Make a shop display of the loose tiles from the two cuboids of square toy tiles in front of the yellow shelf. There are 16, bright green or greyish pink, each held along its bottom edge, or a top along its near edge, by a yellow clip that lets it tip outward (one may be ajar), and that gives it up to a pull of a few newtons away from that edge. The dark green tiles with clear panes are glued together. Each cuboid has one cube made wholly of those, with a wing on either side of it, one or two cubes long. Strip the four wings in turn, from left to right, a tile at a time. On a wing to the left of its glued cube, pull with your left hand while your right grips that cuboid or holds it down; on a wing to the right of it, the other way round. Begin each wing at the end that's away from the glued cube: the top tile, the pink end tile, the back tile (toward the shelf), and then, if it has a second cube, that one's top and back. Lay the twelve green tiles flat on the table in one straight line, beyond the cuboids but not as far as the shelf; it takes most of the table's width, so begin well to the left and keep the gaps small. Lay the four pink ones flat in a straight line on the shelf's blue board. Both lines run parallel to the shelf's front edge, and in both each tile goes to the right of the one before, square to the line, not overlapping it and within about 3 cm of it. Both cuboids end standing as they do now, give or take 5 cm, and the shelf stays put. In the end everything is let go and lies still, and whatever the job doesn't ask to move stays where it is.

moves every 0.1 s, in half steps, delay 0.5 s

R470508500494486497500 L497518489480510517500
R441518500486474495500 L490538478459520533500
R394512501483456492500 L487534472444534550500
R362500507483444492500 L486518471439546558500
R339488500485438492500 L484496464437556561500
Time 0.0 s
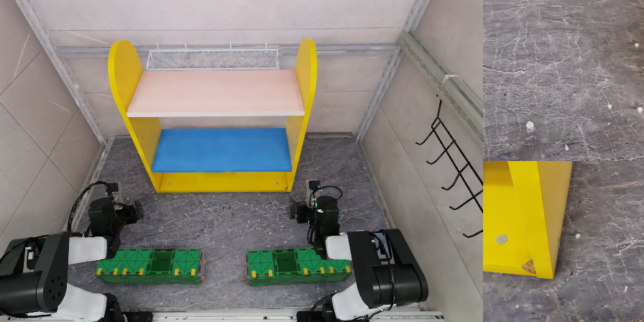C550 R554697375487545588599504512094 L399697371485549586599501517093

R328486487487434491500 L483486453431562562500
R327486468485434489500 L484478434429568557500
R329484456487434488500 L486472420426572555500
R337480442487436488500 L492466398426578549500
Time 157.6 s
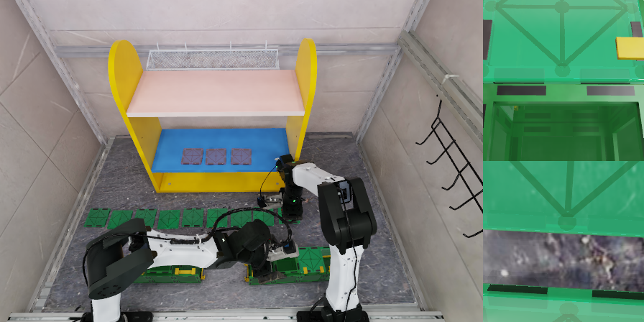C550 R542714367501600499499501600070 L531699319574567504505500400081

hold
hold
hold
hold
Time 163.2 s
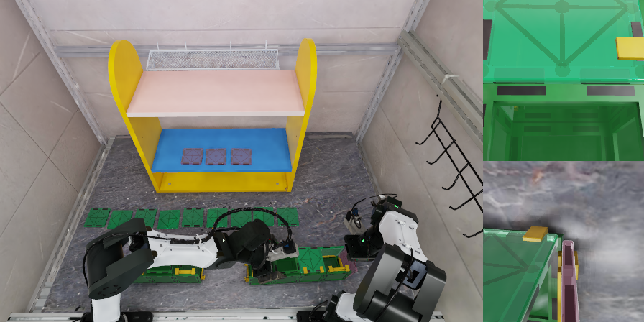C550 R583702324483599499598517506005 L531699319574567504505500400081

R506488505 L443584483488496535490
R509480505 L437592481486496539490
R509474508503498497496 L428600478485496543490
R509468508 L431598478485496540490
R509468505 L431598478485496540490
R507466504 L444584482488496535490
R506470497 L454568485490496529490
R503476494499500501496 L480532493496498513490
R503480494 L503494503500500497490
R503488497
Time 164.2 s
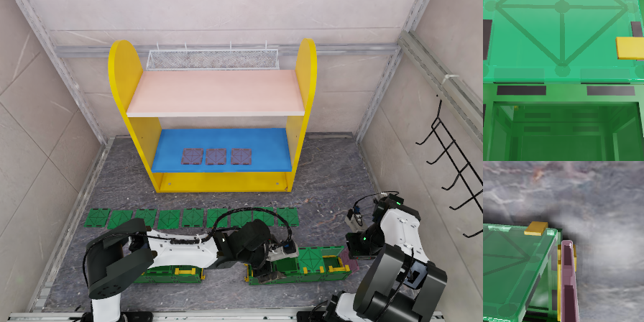C550 R584700324484599499598517506005 L531699319574567504505500400081

R501494499
R503496500
R503496503
R504496504
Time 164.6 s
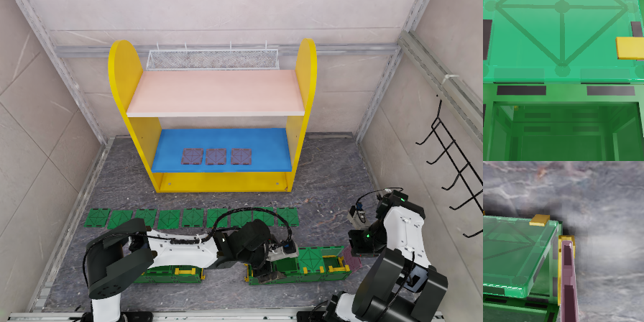C550 R584695324484599500598516506006 L531699319574567504505500400081

R504496504
R504496504
hold
hold
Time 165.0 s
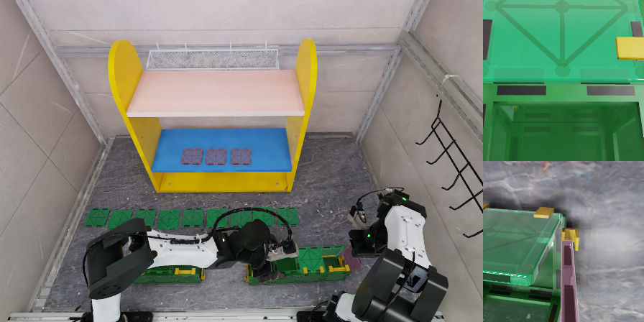C550 R584694323483599498598517506006 L531699319574567504505500400081

hold
hold
R528488496495498493495
R555474493491494489495
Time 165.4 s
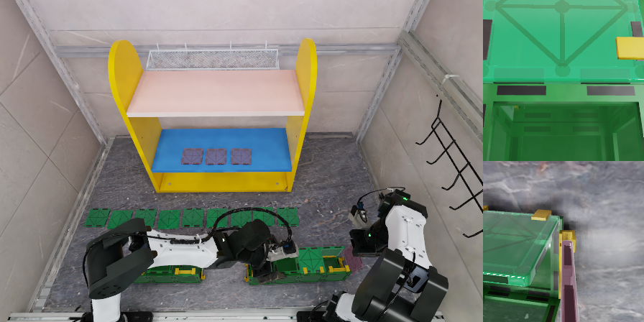C550 R585694324483599499598517506006 L531699319574567504505500400081

R559456545504474474495
R547452594515452462495
R491454632525430463495
R452458651528418469495
R417464651530418476495
R401466648533420481495
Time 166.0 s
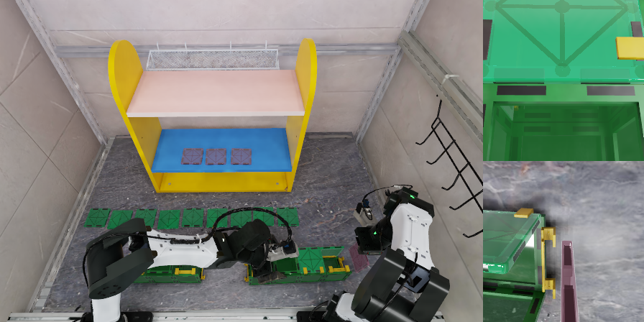C550 R590690325488599501599512507006 L531699319574567504505500400081

R384464635535426486495
R370460628538428491495
R357456619539432492495
R350454612542434495495
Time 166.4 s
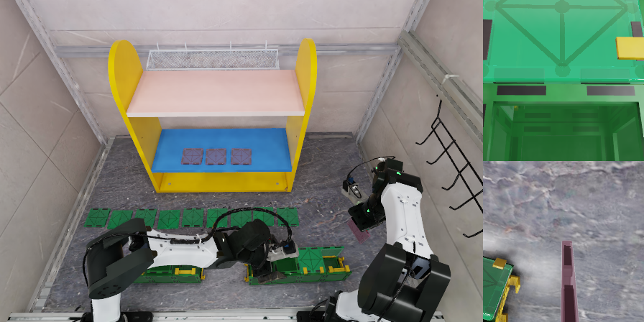C550 R586681344501599512590494542006 L531699319574567504505500400081

R344450607546438493495
R344444604551440492495
R359426618563446481495
R374408634575452474495
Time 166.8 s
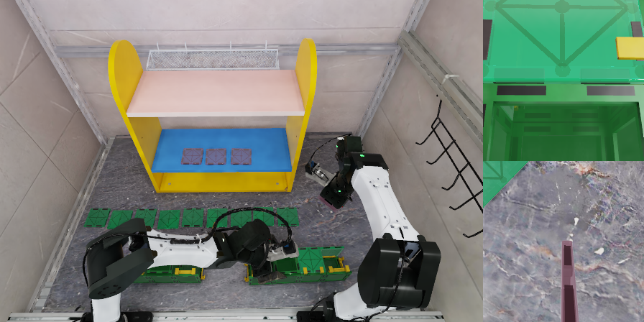C550 R566674362498596527564480574006 L531699319574567504505500400081

R403420655580468462496
R425434669581482455495
R454476664567498461495
R474500651557508470495
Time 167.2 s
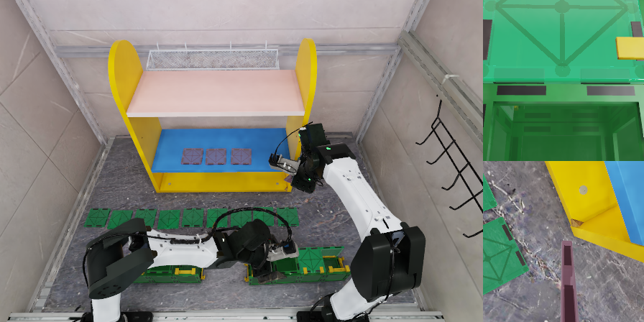C550 R544668373489591540538466586006 L531699319574567503505500400081

R485522606540512482495
R484530569531510493495
R481528539521506498495
R478538521514504499495
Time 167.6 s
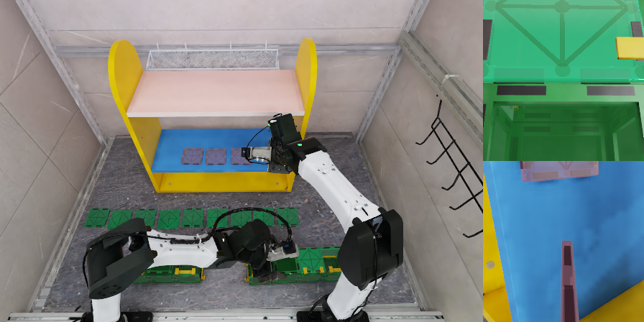C550 R525660393489575565506435576006 L531699319574567503505500400081

R481528518511504499495
R487518518511504499495
R488504519513504501495
R490500520513504501495
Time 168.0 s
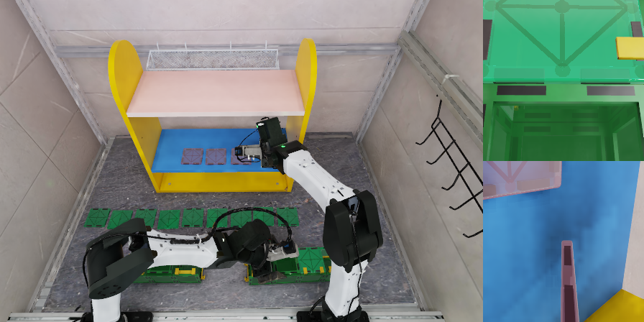C550 R523667405498568573499427568006 L531699319574567503505500400081

R490502518511504502495
R490504518511504502495
R491504516510504501495
R492500515509502502495
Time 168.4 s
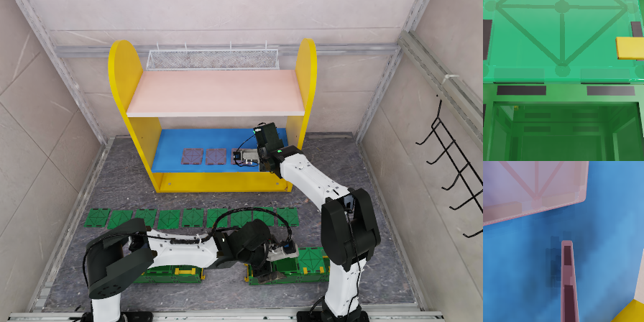C550 R522671405499568573498427568006 L531699319574567503505500400081

R496494510507502504495
R497492506504502504495
R500494503
R500494500
